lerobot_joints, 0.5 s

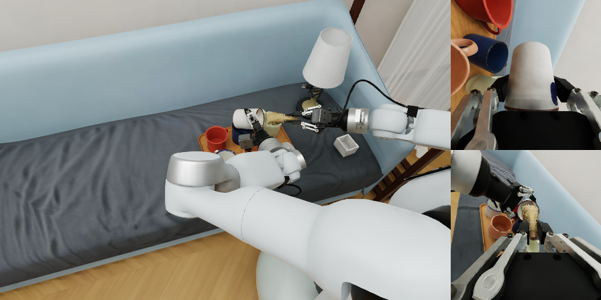R joints -35 47 -30 100 8 -6 -7, 517 22 257, 59 72 -36, 76 -36 54, 18. L joints 2 -57 83 -89 139 -39 58, 611 126 193, 95 0 -31, 30 23 92, 75. Camera 12 406 974, 52 -17 -84, -31 -95 0
{"right_j1.pos": -34.9, "right_j2.pos": 46.6, "right_j3.pos": -29.8, "right_j4.pos": 100.0, "right_j5.pos": 8.4, "right_j6.pos": -5.6, "right_j7.pos": -6.7, "right_grip.pos": 18, "left_j1.pos": 2.1, "left_j2.pos": -56.8, "left_j3.pos": 82.9, "left_j4.pos": -89.3, "left_j5.pos": 138.6, "left_j6.pos": -39.2, "left_j7.pos": 57.6, "left_grip.pos": 75}

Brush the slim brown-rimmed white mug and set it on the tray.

{"right_j1.pos": -34.7, "right_j2.pos": 49.4, "right_j3.pos": -30.4, "right_j4.pos": 97.8, "right_j5.pos": 7.0, "right_j6.pos": -6.3, "right_j7.pos": -5.3, "right_grip.pos": 0, "left_j1.pos": 2.1, "left_j2.pos": -56.9, "left_j3.pos": 82.9, "left_j4.pos": -89.3, "left_j5.pos": 138.6, "left_j6.pos": -39.1, "left_j7.pos": 57.7, "left_grip.pos": 34}
